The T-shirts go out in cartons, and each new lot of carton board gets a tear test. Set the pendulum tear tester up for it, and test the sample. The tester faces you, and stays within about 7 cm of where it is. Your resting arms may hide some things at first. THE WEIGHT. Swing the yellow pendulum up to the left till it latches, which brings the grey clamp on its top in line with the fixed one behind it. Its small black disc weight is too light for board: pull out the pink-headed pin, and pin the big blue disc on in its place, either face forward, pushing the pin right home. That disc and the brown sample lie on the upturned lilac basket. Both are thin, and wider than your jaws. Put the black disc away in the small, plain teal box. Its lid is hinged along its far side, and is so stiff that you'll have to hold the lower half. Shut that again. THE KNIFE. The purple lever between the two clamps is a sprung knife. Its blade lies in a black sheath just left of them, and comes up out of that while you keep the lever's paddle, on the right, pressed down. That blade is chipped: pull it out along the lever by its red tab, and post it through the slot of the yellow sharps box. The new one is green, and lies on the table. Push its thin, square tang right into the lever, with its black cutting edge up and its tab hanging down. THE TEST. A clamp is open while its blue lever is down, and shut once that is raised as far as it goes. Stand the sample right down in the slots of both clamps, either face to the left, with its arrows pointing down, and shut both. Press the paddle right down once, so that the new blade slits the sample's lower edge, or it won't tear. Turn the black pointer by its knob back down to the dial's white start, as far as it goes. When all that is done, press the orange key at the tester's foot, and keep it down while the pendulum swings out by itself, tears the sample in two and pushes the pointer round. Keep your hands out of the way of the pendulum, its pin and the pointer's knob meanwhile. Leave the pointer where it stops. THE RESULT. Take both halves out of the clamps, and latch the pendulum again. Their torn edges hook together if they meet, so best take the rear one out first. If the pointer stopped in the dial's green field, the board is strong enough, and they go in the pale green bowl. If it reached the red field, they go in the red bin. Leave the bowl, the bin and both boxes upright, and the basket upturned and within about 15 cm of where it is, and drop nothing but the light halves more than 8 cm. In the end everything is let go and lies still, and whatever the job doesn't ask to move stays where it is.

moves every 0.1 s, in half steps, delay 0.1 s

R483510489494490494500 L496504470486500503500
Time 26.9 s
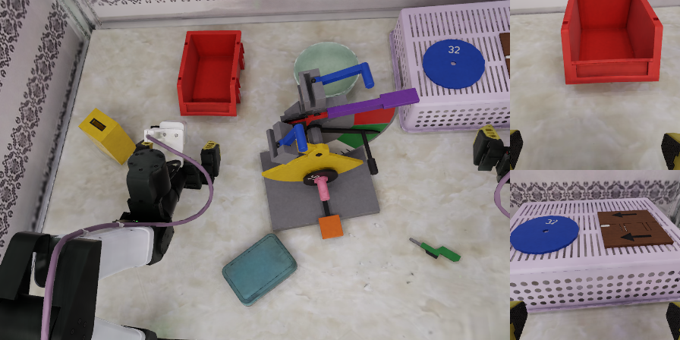C565 R587679340510529595599500490093 L441693350510544589599503488093

R467520480489480489500 L490508441474500504500
R460522475487476487500 L489506431470500504500
R448520463485468483500 L489488425474500504500
R439516458485464481500 L487484423474500504500
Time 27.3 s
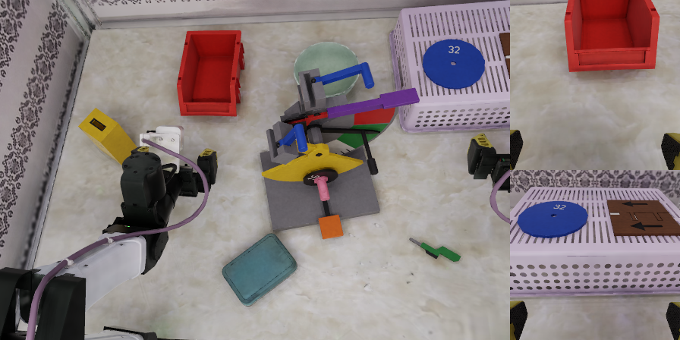C565 R584682338505534594600496496093 L440691344509550586599503488093

R443516460487466483500 L489484427476502504500
R441520456485466483500 L489472431480502503500
R443524452483466483500 L490468435482502503500
R445520451485468483500 L492458442486502503500
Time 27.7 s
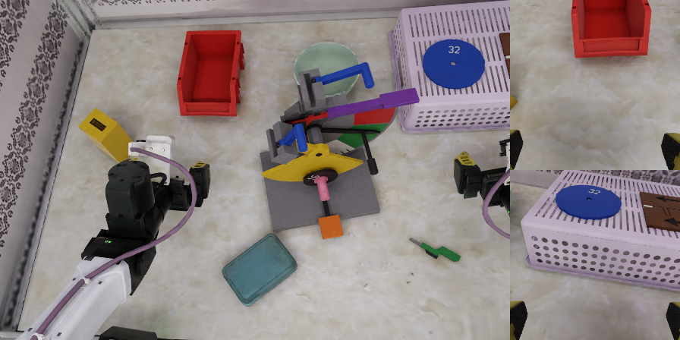C565 R575684332492540591598487514093 L438685333508556582599503488093

R445520451487466483500 L495436450494502502500
R444524448485466481500 L495426454
R446526447483466483500 L493426456
R444520448485464481500 L497420480510502499500
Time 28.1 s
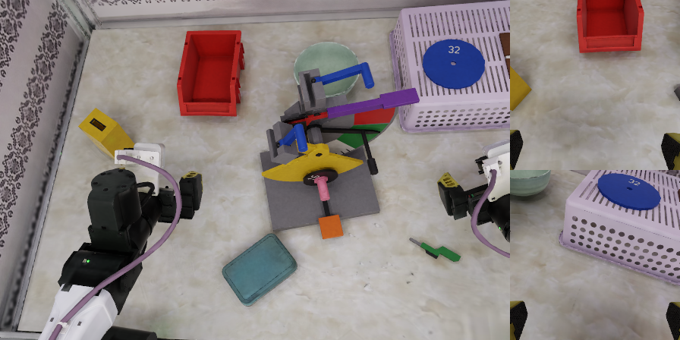C565 R567685327483545587594482528093 L437676327508556582599503488093

R444520446485464481500 L500418504522502497500
R449518451487468483500 L501426518524502496500
R445512449487466481500 L503432522524502496500
R440510448487462479500 L504428524526502496500
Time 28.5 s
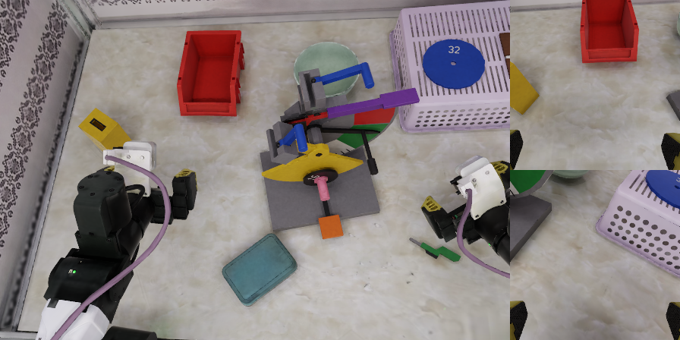C565 R559687320473553581586476545093 L437670325508553584599503488093

R432504444488458477500 L503434520524502496500
R433494450490458477500 L503440518522502499500
R429486455492458476500 L503444516520502499500
R431482458492460476500 L503446514518502499500
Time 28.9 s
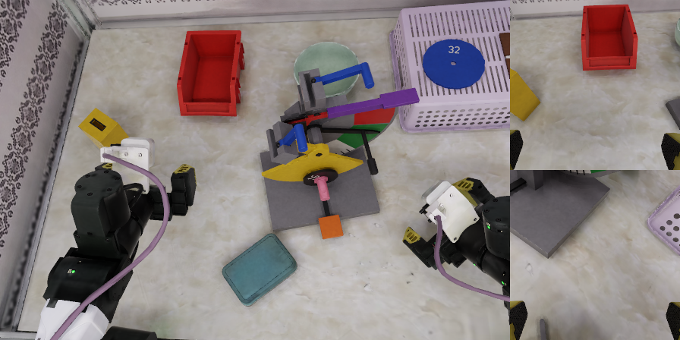C565 R547691311462562568571472565093 L437668326508551586599503489093

R431484456492460476500 L503448514518502499500
R433490454492460476500 L503448514518502499500
R433498452490460475500 L503454512516502499500
R435500452488460475500 L502468506512502499500
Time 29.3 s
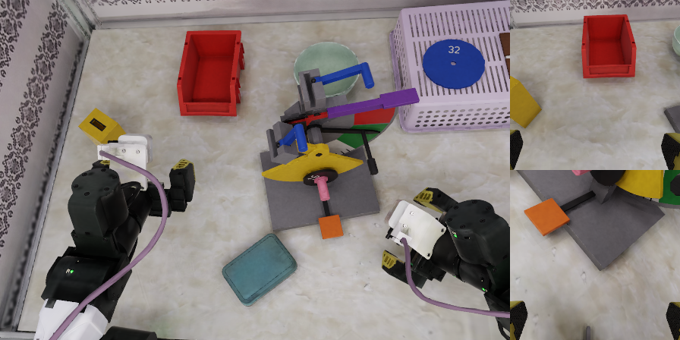C565 R534689303453569555550470581093 L437664328509547588599503489093

R458496471493474480500 L502484502
R458494471493472482500
R451496463491468481500
R456494469493472484500
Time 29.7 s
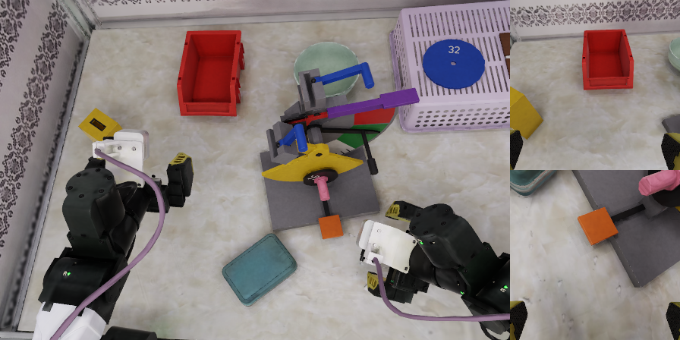C565 R525690296451577542532471590093 L437661328509543590599503488093

R449494463493468484500
R447496457489466483500
R456496465491472485500
R447496459489466485500
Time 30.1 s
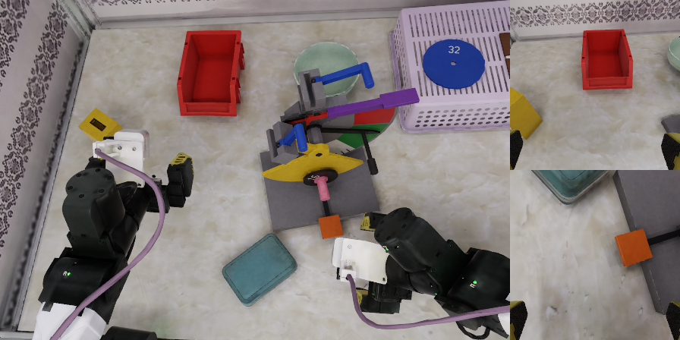C565 R516691291452582531514472595093 L437661328510543590599503488093

R447498455487462483500
R435498456483456479500
R433498454483450479500
R441500462480450477500
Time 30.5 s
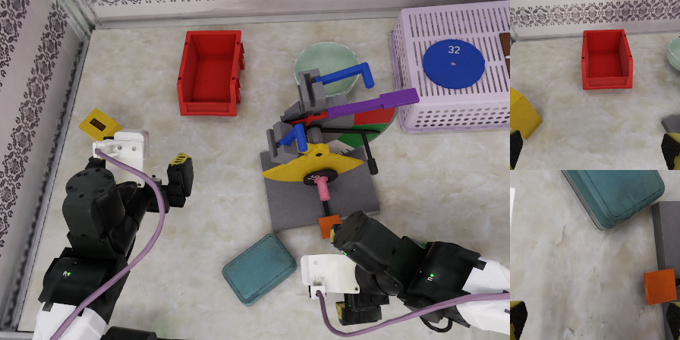C565 R506692286455588518494477597093 L437661328510543590599503488093

R448504465480450475500
R452506475478448473500
R459506481476448473500
R465506490474448472500
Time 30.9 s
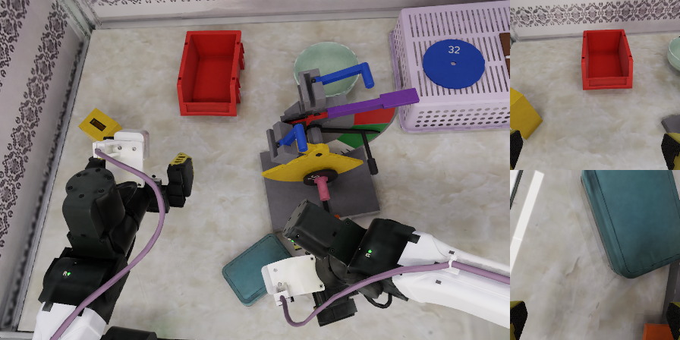C565 R494692285463593503470485594093 L437661328510543590599503488093

R472506496472448470500
R478504499470448466500
R486504501467450462500
R498502500476468471500
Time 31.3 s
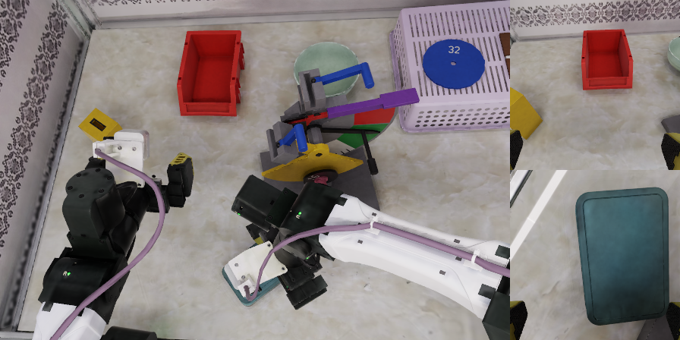C565 R482693289474596489447495584093 L437661328510543590599503488093

R512502495483484483500
R521500487487496489500
R510496493490502495500
R502496500492504499500
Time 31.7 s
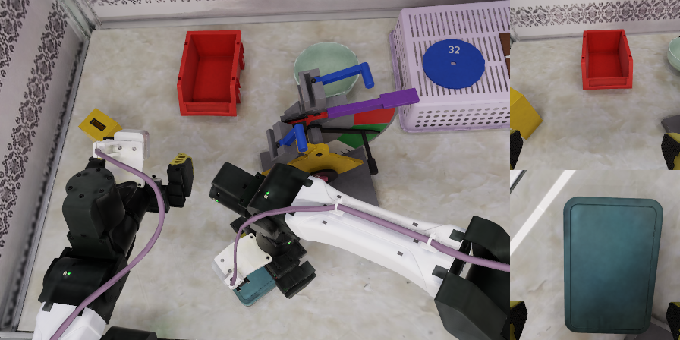C565 R479694291480597484439500579093 L437661328510543590599503488093

R498498502494504498500
R496500504494506498500
R493502509494506500500
R491502511496508500500
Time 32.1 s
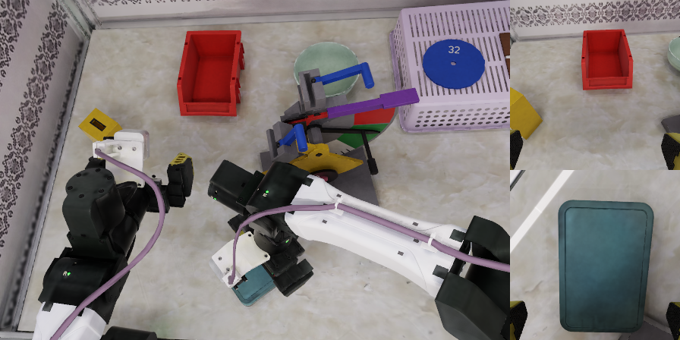C565 R478693292479597485439499579093 L437661328510543590599503488093

R493504509496508500500
R496504506494508500500
R498504504494506498500
R502504502494506498500
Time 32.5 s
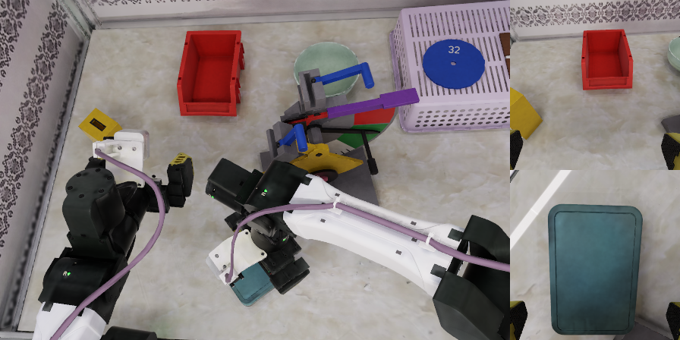C565 R477693293477596486440497580093 L437661328510543590599503488093

R502504500494506496500
R504504500494506496500
R504504500494506496500
R504502500494506496500
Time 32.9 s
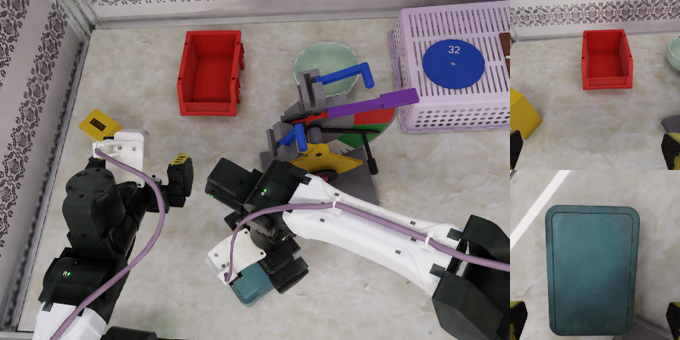C565 R476693293477596487440497580093 L437661328510543590599503488093

R506502498494504496500
R506500494494502498500
R507500491
R505500492
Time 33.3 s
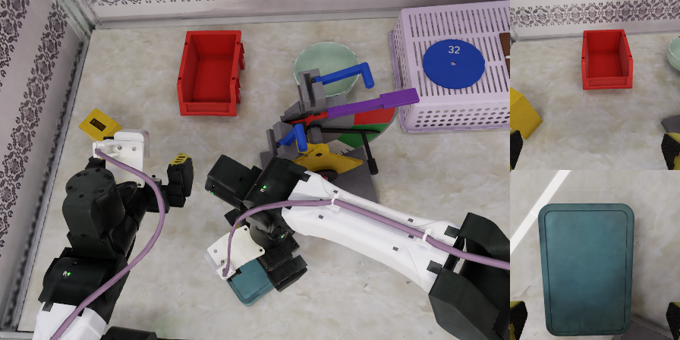C565 R476693294477596486442498582093 L437661328510543590599503488093

R506500494
R504500496
hold
hold
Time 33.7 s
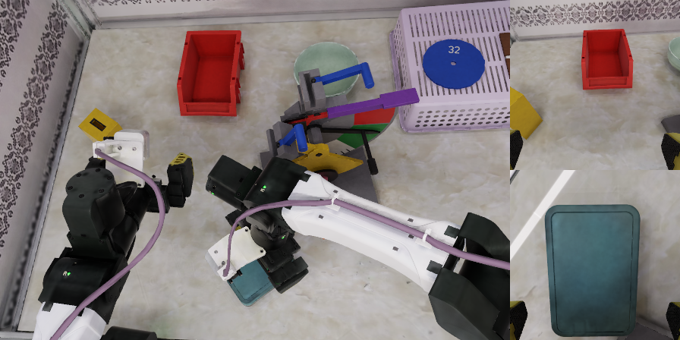C565 R476693293477596484442500582093 L437661328510543590599503488093

hold
R496508502502498502500
R490516505504498506500
R490524505504498506500
R490532505504498504500
R490530505504498504500
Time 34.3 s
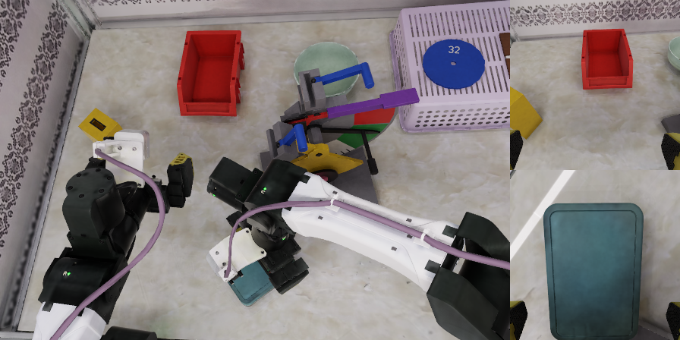C565 R477695293477596484442500582093 L437661328510543590599503488093

R488532505504498506500
R492538505
R492538503
R490530505
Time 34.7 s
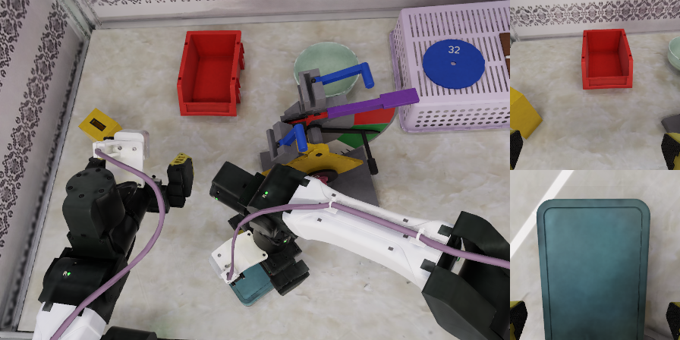C565 R477698293477596484442499582093 L437661328510543590599503488093

R492528503502498502500
R498528500
R502530496500498498500
R504532496
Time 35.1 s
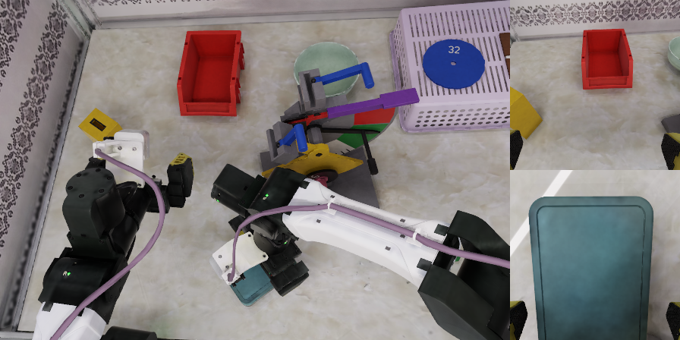C565 R477700293477596485442499582093 L437661328510543590599503488093

R500524498
R500522498
R496518500
R496516500
